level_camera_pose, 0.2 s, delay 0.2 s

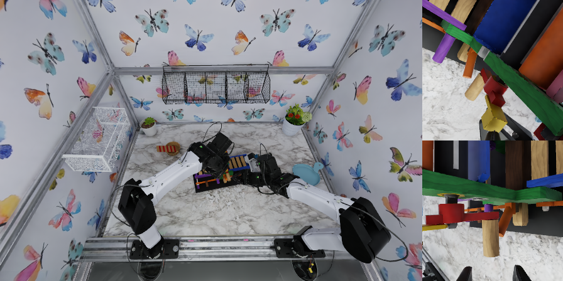R 120 755 385, -72 61 33, 68 72 14, 33. L 58 693 400, 37 89 27, 57 -45 69, 0. Camera 881, 0 78 63, 100 0 0
R530689346428561533568572514033 L515673350537589527557455569000

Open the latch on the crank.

R530688348429560536568572514034
